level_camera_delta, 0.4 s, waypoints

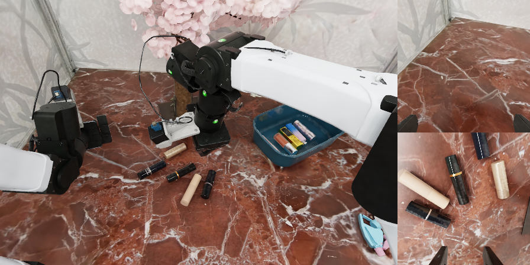R 14 429 349, -11 99 13, -28 -15 95, 34. L -291 449 427, -28 41 87, 95 1 30, 96. Camera 541, 1 74 67, 100 -2 0

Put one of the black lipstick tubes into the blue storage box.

R453549490503468497501 L500500500
